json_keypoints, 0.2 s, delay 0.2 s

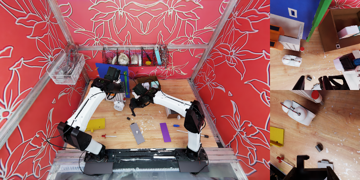R 297 80 165, 19 48 -86, 27 -86 -42, 45. L 350 158 304, 59 -22 -78, -6 -97 23, 27. Camera -153 63 862, 66 0 -75, -1 -100 -1
{"right": {"points": [274.5, 22.0, 268.1, 288.7, 107.7, 179.1, 306.2, 51.5, 151.5]}, "left": {"points": [279.7, 184.9, 397.0, 348.7, 135.8, 308.9, 351.4, 181.1, 298.1]}}

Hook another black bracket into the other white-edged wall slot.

{"right": {"points": [270.1, -21.1, 297.5, 294.8, 51.7, 204.8, 296.9, 34.8, 194.3]}, "left": {"points": [237.4, 156.5, 393.0, 314.8, 100.6, 316.5, 313.5, 144.6, 297.9]}}
